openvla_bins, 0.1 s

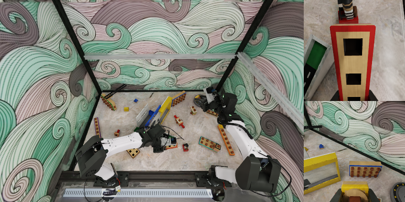R 302 -17 781, -52 -43 74, 83 -46 31, 30. L 84 293 779, 56 49 66, 0 80 -60, 31. Camera 876, -1 -65 -76

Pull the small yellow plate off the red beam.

137 129 130 121 134 134 0 123 131 129 125 118 131 0
